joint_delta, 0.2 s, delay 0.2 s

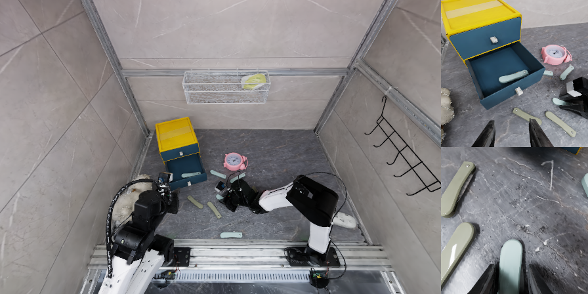R joints 53 110 45 24 -7 -6, 255 66 14, 34 66 -66, 89 -46 0, 34. L joints -16 19 38 -48 -5 -2, 192 260 231, 85 -17 -50, -19 -98 0, 34. Camera -135 70 875, 65 1 -76, 0 -100 -1

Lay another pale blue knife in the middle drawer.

R499378528304520518499 L223606402640055152499
